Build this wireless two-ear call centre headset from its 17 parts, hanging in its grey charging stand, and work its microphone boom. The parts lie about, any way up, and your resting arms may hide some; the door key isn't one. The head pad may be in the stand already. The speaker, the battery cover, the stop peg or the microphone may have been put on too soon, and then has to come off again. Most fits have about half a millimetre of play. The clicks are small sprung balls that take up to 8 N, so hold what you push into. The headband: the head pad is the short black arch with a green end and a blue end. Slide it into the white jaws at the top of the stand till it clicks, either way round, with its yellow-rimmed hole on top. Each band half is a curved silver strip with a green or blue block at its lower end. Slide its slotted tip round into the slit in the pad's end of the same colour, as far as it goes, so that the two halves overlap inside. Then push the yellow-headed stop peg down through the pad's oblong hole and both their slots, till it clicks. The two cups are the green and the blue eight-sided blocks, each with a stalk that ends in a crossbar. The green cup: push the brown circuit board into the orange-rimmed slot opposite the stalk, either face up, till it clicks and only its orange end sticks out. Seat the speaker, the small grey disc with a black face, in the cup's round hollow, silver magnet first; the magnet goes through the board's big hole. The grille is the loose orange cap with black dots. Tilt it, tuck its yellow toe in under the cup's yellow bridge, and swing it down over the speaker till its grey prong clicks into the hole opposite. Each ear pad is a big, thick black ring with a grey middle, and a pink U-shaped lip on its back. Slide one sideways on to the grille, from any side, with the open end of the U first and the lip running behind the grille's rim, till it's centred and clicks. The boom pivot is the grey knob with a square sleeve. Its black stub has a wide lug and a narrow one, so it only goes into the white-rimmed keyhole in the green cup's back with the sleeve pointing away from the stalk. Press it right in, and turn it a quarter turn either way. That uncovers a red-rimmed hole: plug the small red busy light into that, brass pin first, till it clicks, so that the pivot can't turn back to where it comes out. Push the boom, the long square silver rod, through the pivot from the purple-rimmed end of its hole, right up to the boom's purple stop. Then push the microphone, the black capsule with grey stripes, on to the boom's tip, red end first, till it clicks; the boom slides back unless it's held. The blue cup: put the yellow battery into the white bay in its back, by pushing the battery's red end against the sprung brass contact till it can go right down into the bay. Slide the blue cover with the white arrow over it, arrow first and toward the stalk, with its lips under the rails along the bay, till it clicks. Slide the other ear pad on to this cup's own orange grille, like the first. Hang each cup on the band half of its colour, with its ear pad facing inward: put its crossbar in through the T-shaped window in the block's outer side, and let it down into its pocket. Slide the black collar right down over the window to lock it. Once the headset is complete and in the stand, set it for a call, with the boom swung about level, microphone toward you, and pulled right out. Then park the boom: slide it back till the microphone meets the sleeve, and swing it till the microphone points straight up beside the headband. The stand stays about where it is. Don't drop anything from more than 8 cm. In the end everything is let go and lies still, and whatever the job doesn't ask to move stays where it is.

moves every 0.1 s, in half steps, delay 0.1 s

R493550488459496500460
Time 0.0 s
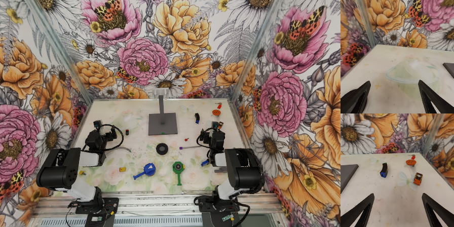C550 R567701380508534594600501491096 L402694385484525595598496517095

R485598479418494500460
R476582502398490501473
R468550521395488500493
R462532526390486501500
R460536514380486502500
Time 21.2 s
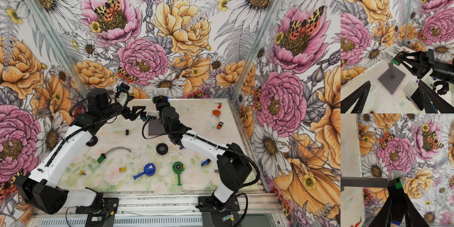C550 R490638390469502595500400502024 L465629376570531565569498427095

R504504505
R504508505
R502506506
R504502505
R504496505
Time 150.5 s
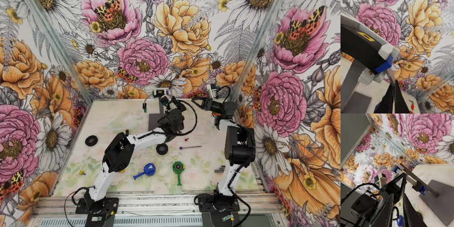C550 R533648394405488530509579560020 L506647404488490599578438504005

L463472502502490480495
L464476503501490486495
L464476503500490487495
L464476503501490489495
L464476503501490489495
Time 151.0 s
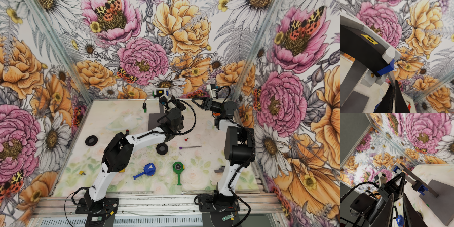C550 R533648394405488530509579560020 L505646404488491599576435504005

L464476503501490489495
L464478503501490489495
L464476503503488487495
L464476503504488489495
L464476503504488489495
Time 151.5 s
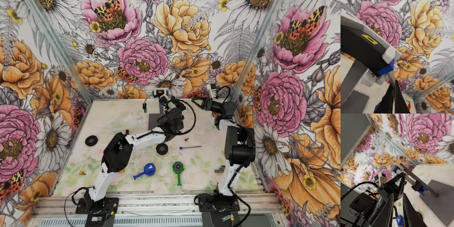C550 R533648394405488530509579560020 L505646404488492599576435504005

L506502498498506501495
L546528493493522516495
L543526493493520513514
L537522495494518512514
L526520500495514509511
L523518500495512509500
R487524513485510491500 L516516472496506508500
R475546526469520484500 L510516446496502508500
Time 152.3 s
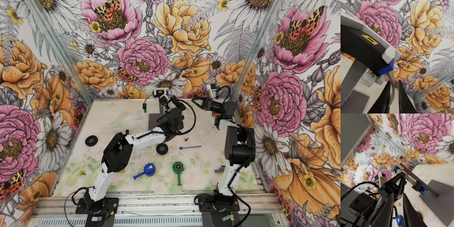C550 R533649395405489531510579560020 L505646404488492599576435504017

R455528505466520471500 L477542424487498519500
R436504478471512461500 L450570417475496533500
R433480464478502454500 L414594426466492543500
R436462456484496449500 L395604433458488547500
R442454457488488450500 L385616434452488546526
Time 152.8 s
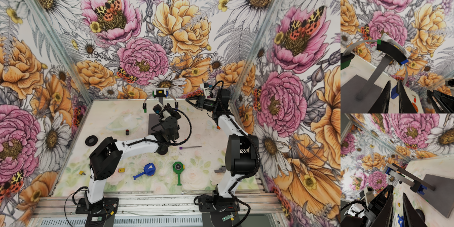C550 R524647396408510538528584547020 L493650387481499598581443515017

R446456456488484453500 L378624432447488546526
R455462470494484464500 L372626428443488544514
R464484488494486474500 L366626426439486539500
R482516497489490483500 L365624422435486534500
R490520500491494492500 L362622419433484531500
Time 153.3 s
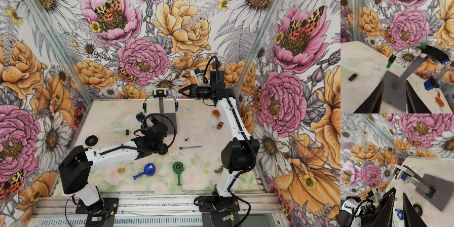C550 R516632394410528533542574552020 L468658374470518594584458535043

R494514492493496498500 L365624416430486528500
R495502491 L365626413426486524500
R494500492 L369626411424488518500
R494498492 L370620407422486512500
R494498492 L374618404423488506500
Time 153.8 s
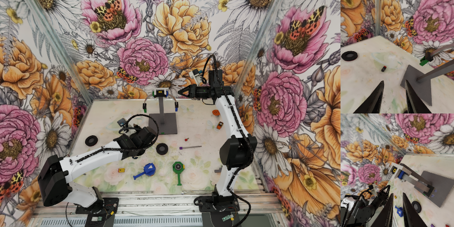C550 R516634394410531532543575550020 L445667363460541582580472554043

R494498492 L376616405423488503500
R494498492 L381614404422490499500
R495498494 L388610403424490495500
R495498494 L395608402424492489500
R496498495 L402606402425496486500
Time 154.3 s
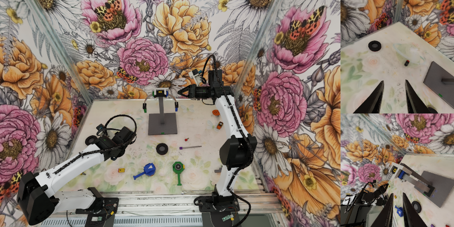C550 R516634394410531531543575550020 L421677353456565562569480570043

R497498497 L406604403426498482500
L413602406430500477500
L419598406433500472500
L426596408438500468500
L431592409441500463500
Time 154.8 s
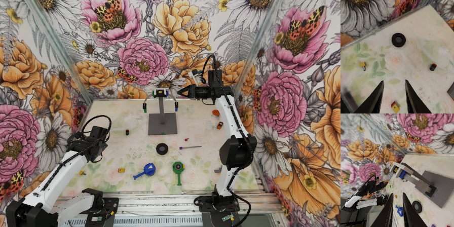C550 R516634393409530530542575551020 L394687341459584536552489585043

L435592411446498459500
L436586418454492455500
L437586425461486455500
L464592434465486456500
L489592442472490459500
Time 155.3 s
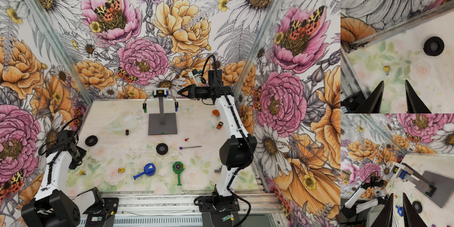C550 R516634393409530530542575551020 L372697329468594512530498595043

L517574461479500468500
L534560470483506470500
L541544477487508474500
L539540479485506476500
L540540476485504476500
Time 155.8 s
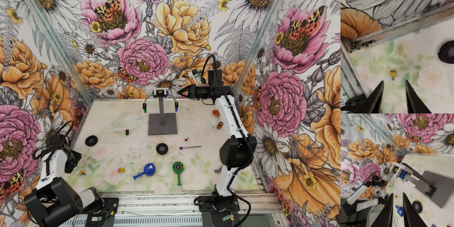C550 R516634393409530530542575551020 L370701328471595511529498596043

L541540474485504476500
L537536475485504479500
L528524480489504483500
L516510487492502491500
L509504492
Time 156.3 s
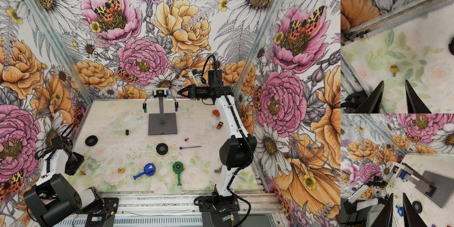C550 R516634393409530530542575551020 L375706325481598505532501595043

L503502495
hold
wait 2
L486514511507502505500
L476530522512504508500
L475544517509504508500
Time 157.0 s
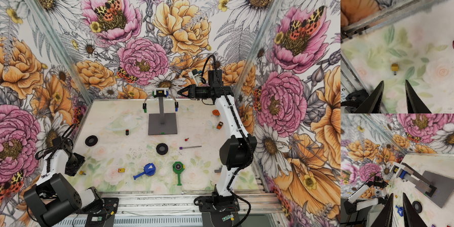C550 R516634393409530530542575551020 L375708324482598505532502595043

L478542518509502508500
L480532516508502507500
L481524515508500507500
L483518514507500505500
L487516513507500505500
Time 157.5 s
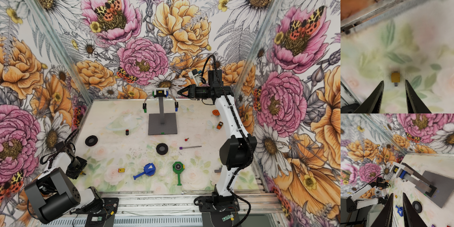C550 R516634393409530530542575551020 L374716324481598505533502594043

L489512512505500503500
L491512508
L494510505503500500500
L496512501
L495508504
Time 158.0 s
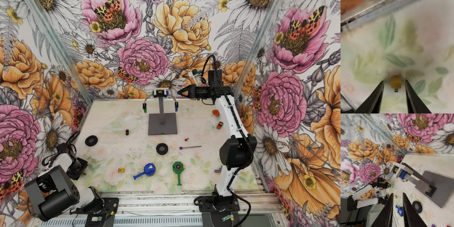C550 R516634393409530530542575551020 L374719323482598504533502595043

L494504505
L492500509
L492498509
L492498509
L493498508
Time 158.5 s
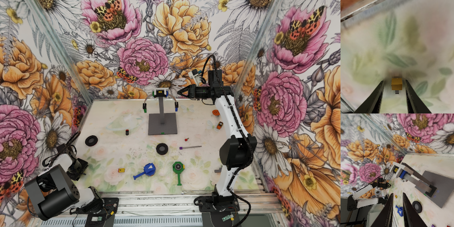C550 R516634393409530530542575551020 L374720323482598505533502594043

L493498508
L497498505
L497500503
hold
hold
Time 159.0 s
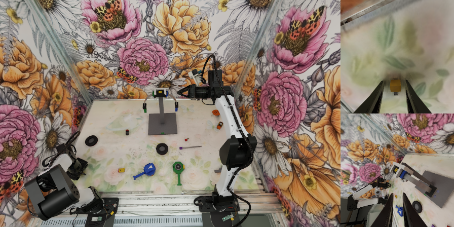C550 R516634393409530530542575551020 L373720324481598506533500595043

hold
L500500500497500500460
L500500500497500500460
L500498500498500501478
L500498500498500501483
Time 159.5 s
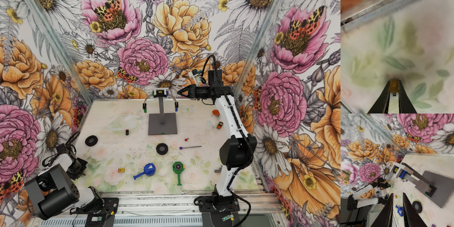C550 R516634393409530530542575551020 L373720324481598506533501594017

L500498500498500501483
L500498500500500500483
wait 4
L504474486493496498490
L509448472487492497490
L515422490495500509490
L523410510502506522490
L544416526508518529490
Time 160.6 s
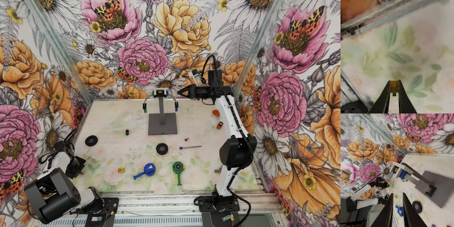C550 R516634393409530530542575551020 L375710325477597506535502594017

L554426531509522534490
L558432533512524534490
L554430538516524536490
L554426544520524538490
L556422550523524538490
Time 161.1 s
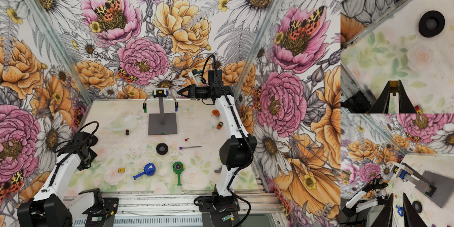C550 R516634393409530530542575551020 L391697334463590522559504581017

L558418553527524537490
L560416555529524536490
L562416558530524534490
L566416560530526534490
L572412563532526533490
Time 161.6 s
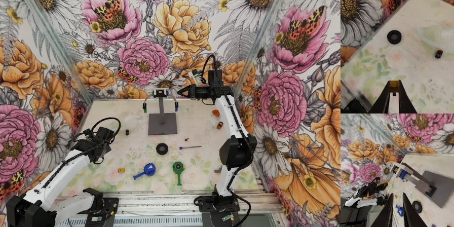C550 R516634393409530530542575551020 L409683346456576547578507563017

L577408566536528532490
L582404570540528530490
L588400573543528527490
L597394578546530525490
L604388581546530522490
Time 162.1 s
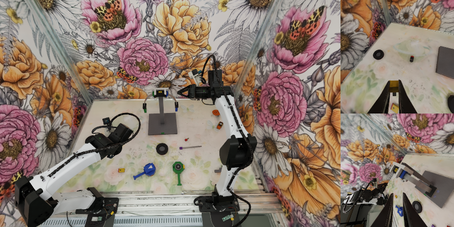C550 R516634393409530530542575551020 L429668358459558570590511543017

L607384578548528518490
L609380577550528514490
L609380574550526511490
L609378571550526508490
L611378570549524504490
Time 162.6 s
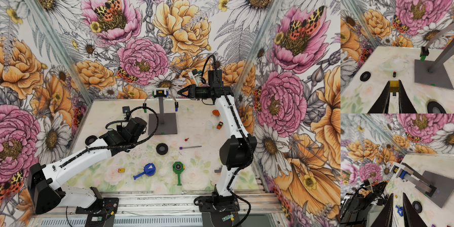C550 R516634393409530530542575551020 L452652371472535589596512525017

L608378567548524499490
L607378565546522493490
L607380562544522490490
L613386560541524487490
L617392559537528485490
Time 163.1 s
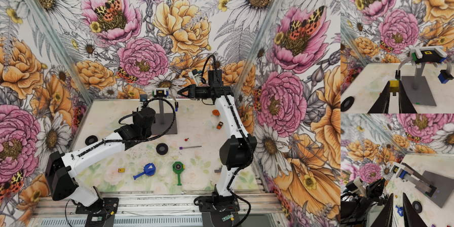C550 R516634393409530530542575551020 L473636383485515598599510514017

L609408568533526484490
L599418577529524482490
L561452585521514485490
L523478589515506490490
L498488564509502492490
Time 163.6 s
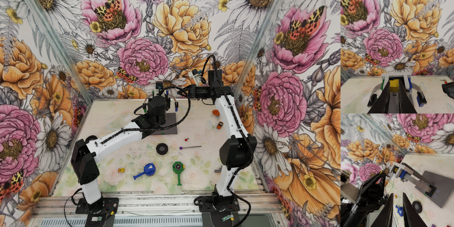C550 R516634393409530530542575551020 L489628398495504600600503505017

L495482535508502494490
L505476509508506494490
L510478502508506494490
L510480502508506494490
L510480502508506494490
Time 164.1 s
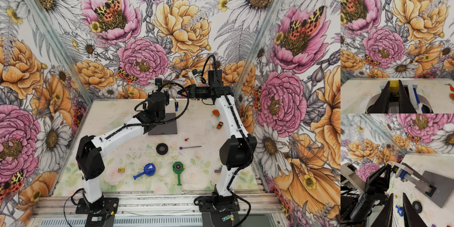C550 R516634393409530530542575551020 L487628402494503600600503506017

L507480502508504494490
L505484503506504495490
L503492503
hold
hold
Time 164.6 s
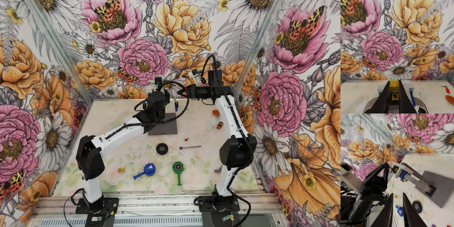C550 R516634393409530530542575551020 L489625402496500600600499504017

L497504503
L497504503
L496504501
L497504500
L500504500
L500504500
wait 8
L500504500
L500506500500498500490
L500508500
L500512503500498497490
L501512502
L501514502
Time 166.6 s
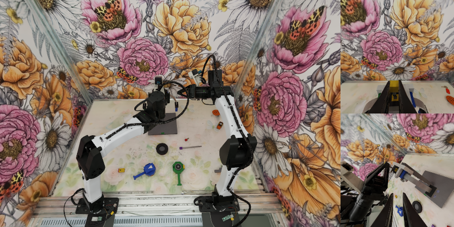C550 R516634393409530530542575551020 L489626403496500600600500504017

L501514502
L501512502
L501508502
L500504500
hold
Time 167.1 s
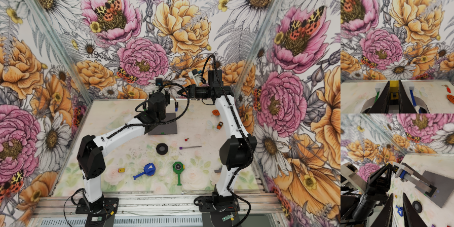C550 R516634393409530530542575551020 L489628403496501600600500504017

hold
hold
hold
hold
hold
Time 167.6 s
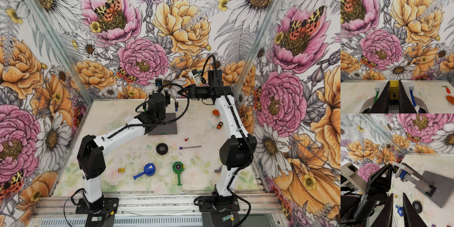C550 R516634393409530530542575551020 L489628403496499600600499504017

hold
hold
L500504500
L500506500
L500506500
L500504500499500498490
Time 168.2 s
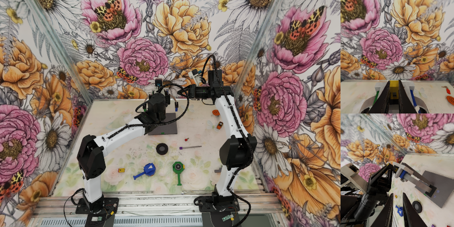C550 R516634393409530530542575551020 L489629403496500600600499504017

L500502500
L500504500
L500508500
L500512500
L500514500
